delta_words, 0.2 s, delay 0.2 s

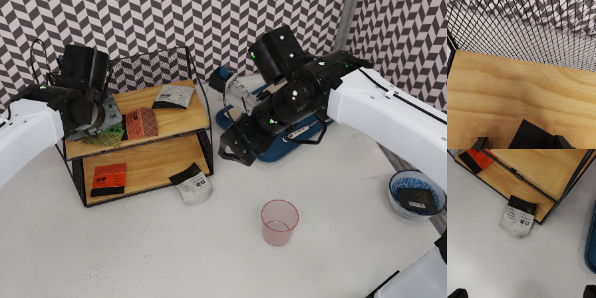R 25 528 476, -49 82 29, 54 3 84, 86. L -258 562 566, -18 72 67, 90 -15 40, 48. Camera 745, 0 76 65, 100 0 0

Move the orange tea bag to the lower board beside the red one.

R left 71 up 27 away 2 tipaway 4 ccw 14 tipleft 4 close 1 L right 1 down 10 near 3 tipnear 2 close 1
